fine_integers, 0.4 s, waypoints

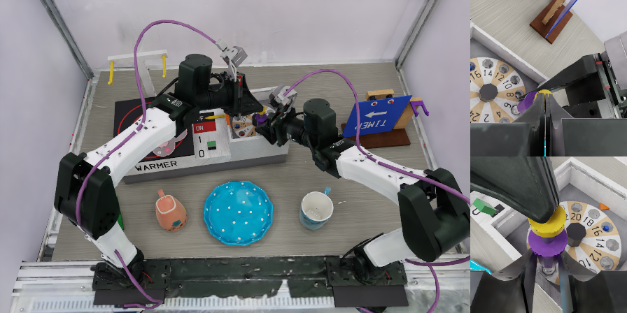R 351 -49 186, 61 75 -25, 77 -63 0, 20. L 357 -35 266, 39 -86 -32, -73 -50 46, 0. Camera -193 7 938, 51 2 -86, -1 -100 -3
35105,-4873,18627,-19383,-9130,-14916,1998,35689,-3469,26631,19256,-6271,9866,0

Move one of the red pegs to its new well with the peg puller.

35070,-4674,19614,-18979,-9203,-15096,0,35345,-3233,25521,19599,-6267,9514,0
